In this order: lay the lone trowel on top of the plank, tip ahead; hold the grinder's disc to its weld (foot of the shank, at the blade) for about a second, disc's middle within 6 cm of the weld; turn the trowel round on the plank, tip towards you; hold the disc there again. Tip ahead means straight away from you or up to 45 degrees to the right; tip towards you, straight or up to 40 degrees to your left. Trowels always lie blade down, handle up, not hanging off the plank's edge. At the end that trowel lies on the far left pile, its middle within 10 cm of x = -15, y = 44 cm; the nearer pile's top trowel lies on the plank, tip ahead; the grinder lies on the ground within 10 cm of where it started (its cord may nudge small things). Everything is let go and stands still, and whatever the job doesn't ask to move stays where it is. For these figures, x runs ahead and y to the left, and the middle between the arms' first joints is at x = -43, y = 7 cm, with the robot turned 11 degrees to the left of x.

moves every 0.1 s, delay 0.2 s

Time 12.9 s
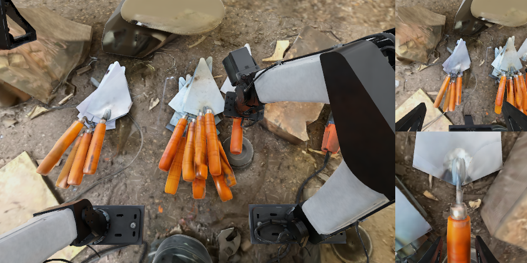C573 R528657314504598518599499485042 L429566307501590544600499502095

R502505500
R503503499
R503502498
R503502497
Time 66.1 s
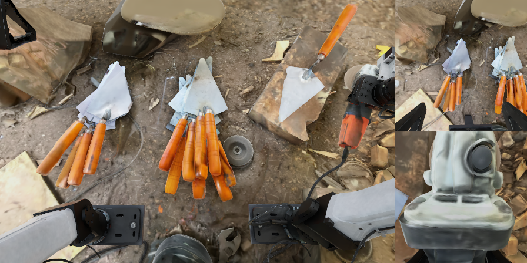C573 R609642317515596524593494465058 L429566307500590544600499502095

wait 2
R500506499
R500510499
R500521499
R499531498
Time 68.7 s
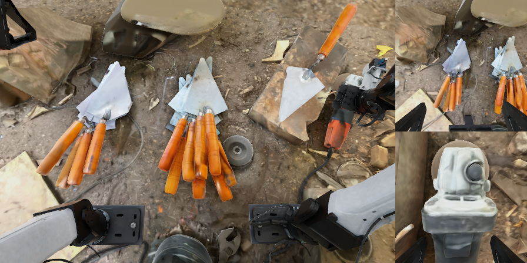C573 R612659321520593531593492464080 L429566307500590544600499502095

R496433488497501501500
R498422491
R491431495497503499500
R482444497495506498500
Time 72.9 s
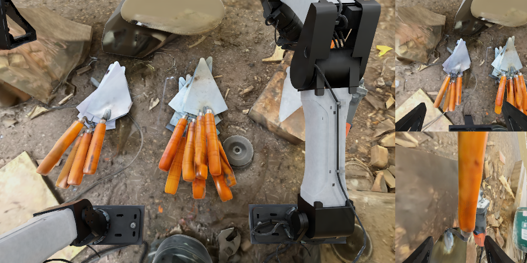C573 R583639354577562486547429448065 L429566307500590544600499502095

R516483513510498499500
R509480512508498499500
R506479509506498499500
R505479507505499499500
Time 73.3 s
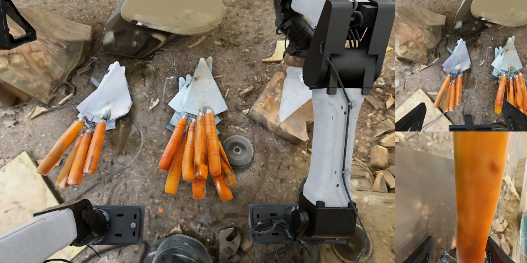C573 R590645354577563486547430446065 L429566307500590544600499502095

R505479505505499499500
R505479505505499499460
R505479504504499499460
R502481505504499500460
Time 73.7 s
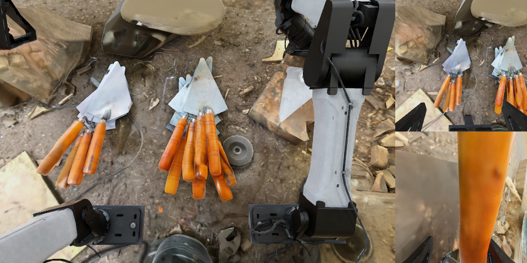C573 R590644355577563488548431446055 L429566307500590544600499502095

R500491503503500501474
R500495501501500500475
R500495501501500500475
R500495501501500500475
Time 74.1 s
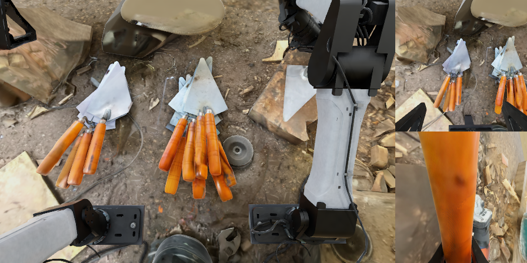C573 R591641356577563490548432444026 L429566307500590544600499502095

R500488499
R499481498
R496467492500498500490
R492455487499497500490
R478453477497485499490
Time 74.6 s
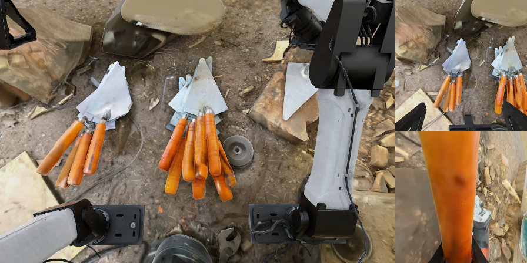C573 R591638356577563492548434442026 L429566307500590544600499502095

R464455472496473499490
R447465465494457498490
R438471473497447497490
R434476479500442498490
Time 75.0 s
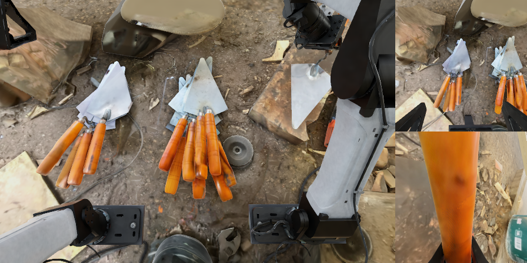C573 R584623345577564502557433452026 L429566307500590544600499502095

R433477484501440498490
R430479489503440498490
R426482488503441497490
R419489488502442496490
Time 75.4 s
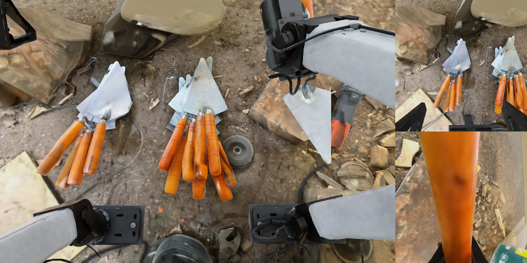C573 R565615328564565541573432493026 L429566307500590544600499502095

R414495486502444496490
R411499485502445497490
R410500482502447498490
R409499480503448498490
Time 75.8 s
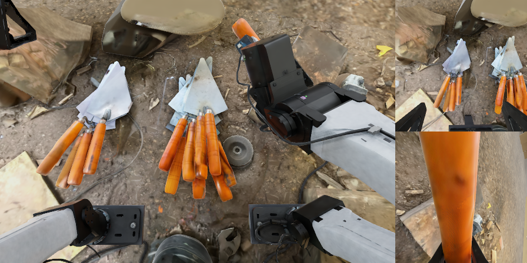C573 R541612318531564571564431535026 L429566307500590544600499502095

R407498478504448499490
R406497476504448500490
R405496474504448502490
R403495475505447503490
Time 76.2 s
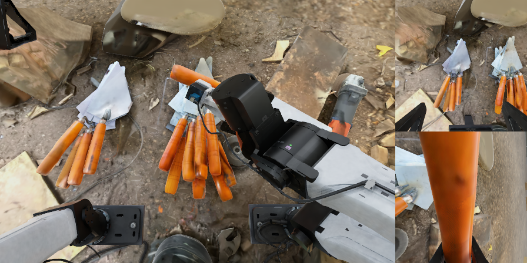C573 R516614308492565576534430563026 L429566307500590544600499502095

R401497474505446503490
R401503483505445504490
R398502492506445506490
R395500506507444510490
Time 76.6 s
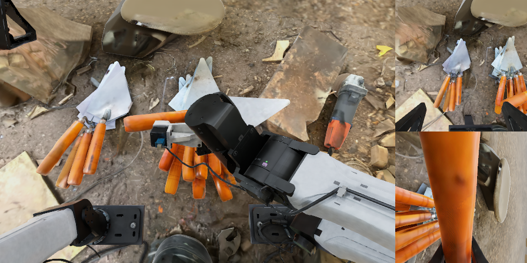C573 R492618297458568560496432574026 L429566307500590544600499502095

R393499513508442513490
R396501518508442515490
R399505516508441515490
R406510510507443515490
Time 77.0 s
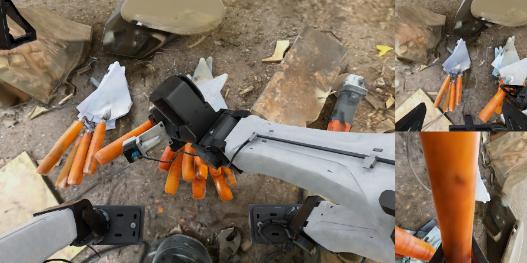C573 R467627298436571530460436566026 L429566307500590544600499502095

R414517504505445513490
R436527498503456510490
R454537494500466508490
R475536490498478506490
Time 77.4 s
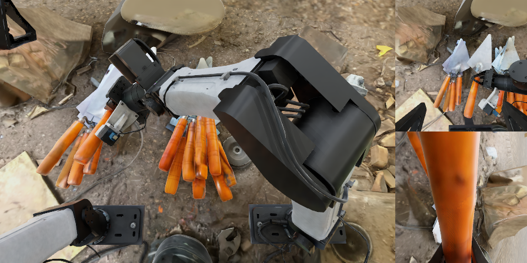C573 R439632306424565499440429537026 L429566307500590544600499502095

R483531490498485505490
R488516492498490506490
R487504496499492508490
R486498499500493509490
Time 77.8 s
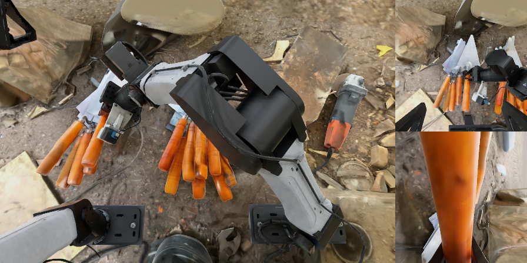C573 R433643306426565485433431527026 L429566307500590544600499502095

R486498499500493509490
R487500498500494508490
R487500498499494508490
R490500498499495507490
